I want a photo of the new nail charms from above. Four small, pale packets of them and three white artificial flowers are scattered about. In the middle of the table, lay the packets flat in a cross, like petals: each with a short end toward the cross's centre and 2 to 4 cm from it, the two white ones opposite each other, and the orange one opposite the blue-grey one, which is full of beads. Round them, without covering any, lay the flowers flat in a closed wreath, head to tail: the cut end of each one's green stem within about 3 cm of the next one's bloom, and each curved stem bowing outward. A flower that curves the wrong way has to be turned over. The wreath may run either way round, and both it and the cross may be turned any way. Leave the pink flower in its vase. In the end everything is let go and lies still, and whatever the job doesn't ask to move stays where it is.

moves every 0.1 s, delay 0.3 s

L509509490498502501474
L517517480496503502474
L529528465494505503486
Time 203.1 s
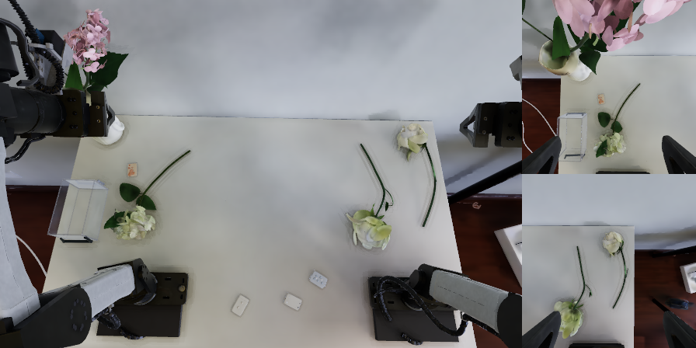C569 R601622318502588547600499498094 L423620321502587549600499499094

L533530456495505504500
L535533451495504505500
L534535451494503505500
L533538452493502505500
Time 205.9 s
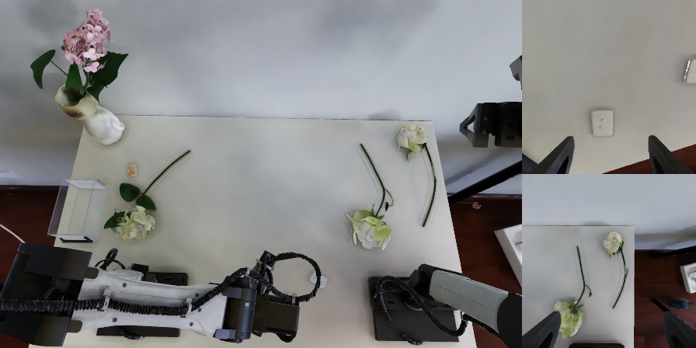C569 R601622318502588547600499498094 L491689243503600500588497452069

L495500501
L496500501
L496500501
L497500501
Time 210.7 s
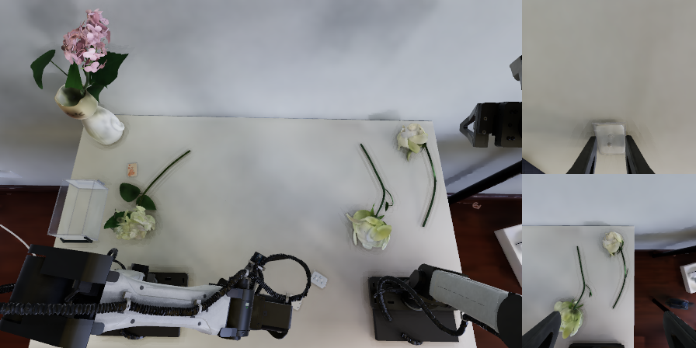C569 R601622318502588547600499498094 L485696243495600501588505453027

L499482546500523501490
L497492558501530502490
L498501567501536502490
L501506571501540501490
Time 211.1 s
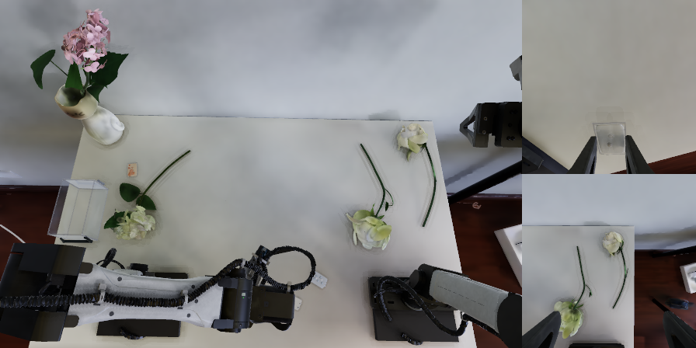C569 R601622318502588547600499498094 L487687249499600500584501447027

L504510572502542501490
L506513572503543501490
L509514562503539499490
L512515554504534497490
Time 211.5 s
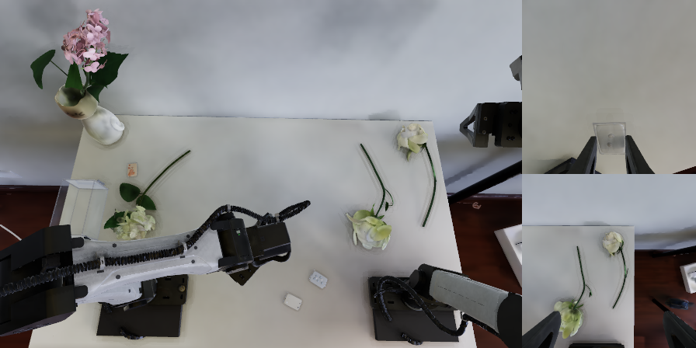C569 R601622318502588547600499498094 L485687271497600498569501428027

L512515537504526497490
L510515525504518498490
L510511517504512498490
L509508514504507498490
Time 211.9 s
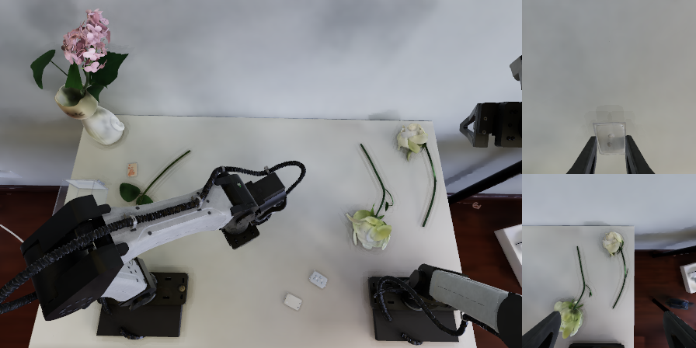C569 R601622318502588547600499498094 L485691286496600498546500411027

L508506513504504498490
L507506513504503498490
L506506512504502498490
L506506512504502499490
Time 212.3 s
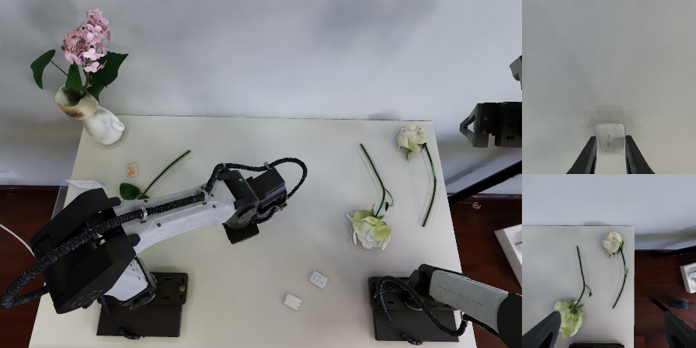C569 R601622318502588547600499498094 L486692287497600498538500408027

L505505510503501499490
L503503507
L503500504
L502499502
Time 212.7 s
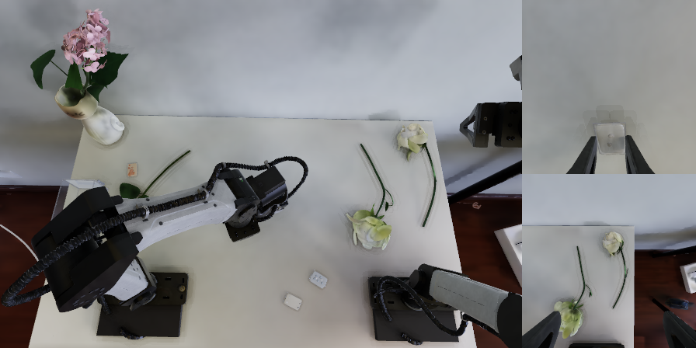C569 R601622318502588547600499498094 L487694289497600500537501407027

hold
hold
hold
hold
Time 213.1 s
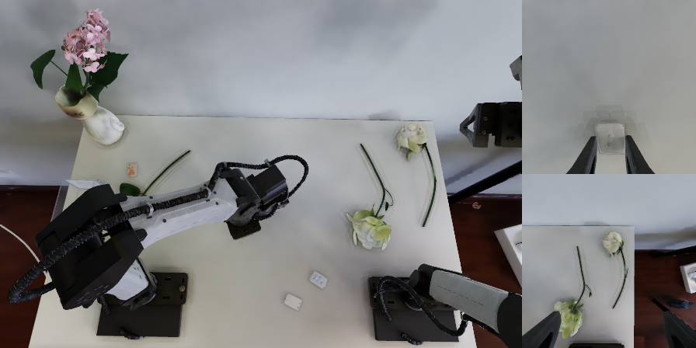C569 R601622318502588547600499498094 L487694290498600502537502407027

L500503499
L500507499
L500507499500500500520
L499506499499500501520
L497504497499500501515
L497504497
L497503497
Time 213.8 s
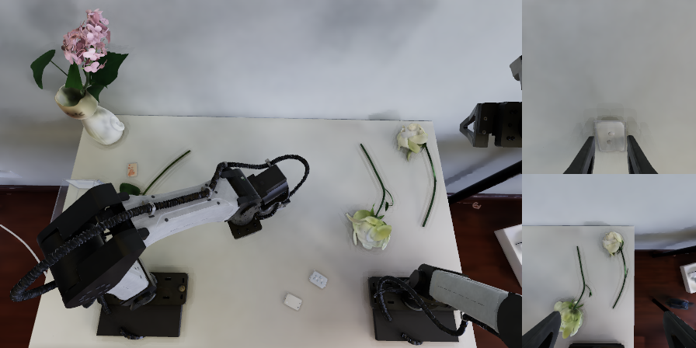C569 R601622318502588547600499498094 L488694291499600502537503407044

L497503497
L497495497
L497487497
L499478494499503501500
L501470491499506501500
L510466479499513500500
L515466467498519500500
